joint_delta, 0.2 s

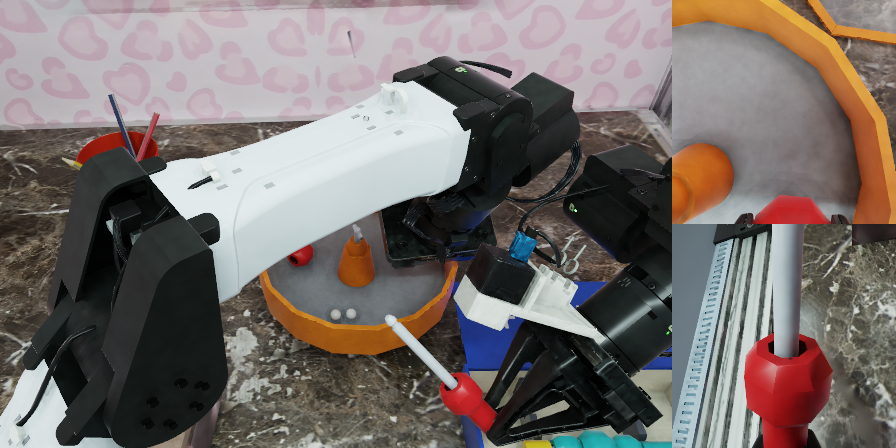R joints 19 77 51 -68 -53 -65, 139 -116 146, -31 74 -59, 91 5 -41, 15. L joints -56 143 139 -74 -25 -59, 356 -90 102, 46 7 -88, 12 -99 -2, 35. Camera -56 19 543, 71 -4 -70, -6 -100 0

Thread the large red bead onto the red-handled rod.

R500500500500500500485 L505370432456531468489
